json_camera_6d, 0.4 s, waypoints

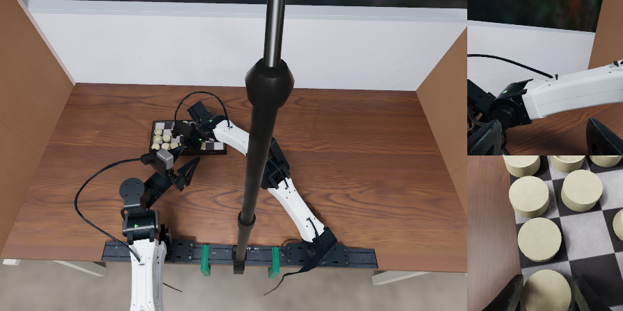R -200 -44 1114, -66 30 69, 16 -84 52, 29. L -127 -2 785, 65 -69 31, 75 52 -42, 58. Camera 996, 1 -51 -86
{"right": {"position": [-0.200, -0.044, 1.114], "rotation": [-0.729, -0.456, -0.510, 0.161, -0.839, 0.519], "gripper": 0.029}, "left": {"position": [-0.127, -0.002, 0.785], "rotation": [-0.129, -0.503, -0.854, 0.747, 0.517, -0.418], "gripper": 0.058}}

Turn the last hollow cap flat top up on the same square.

{"right": {"position": [-0.200, -0.046, 1.113], "rotation": [-0.727, -0.455, -0.515, 0.161, -0.841, 0.516], "gripper": 0.024}, "left": {"position": [-0.128, -0.002, 0.785], "rotation": [-0.129, -0.503, -0.854, 0.747, 0.517, -0.417], "gripper": 0.058}}
